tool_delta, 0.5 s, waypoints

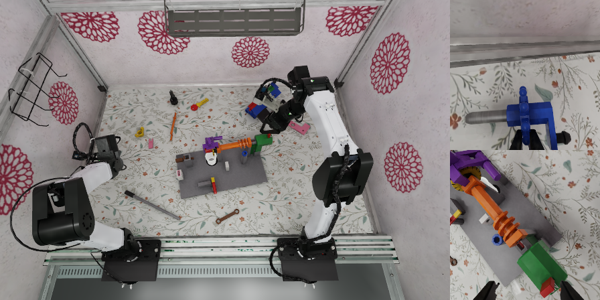R 133 697 434, -53 85 7, 50 25 83, 49. L -495 847 370, -60 70 39, 21 -33 92, 6. Camera 905, -1 90 44, 100 2 0

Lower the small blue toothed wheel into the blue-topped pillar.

R524474489495511534493 L464568457477480520494
